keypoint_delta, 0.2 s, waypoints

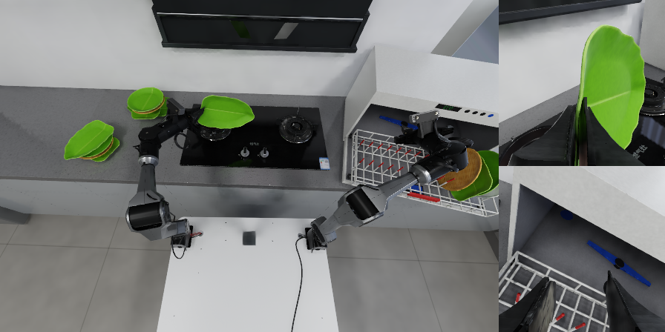R 574 566 472, 17 49 85, 93 -37 2, 40. L -181 591 565, 66 15 74, 73 12 -67, 4. Camera 865, 1 88 48, 100 -1 0

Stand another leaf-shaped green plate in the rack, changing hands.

R481502523475494500475495511 L535493502514495483525490479
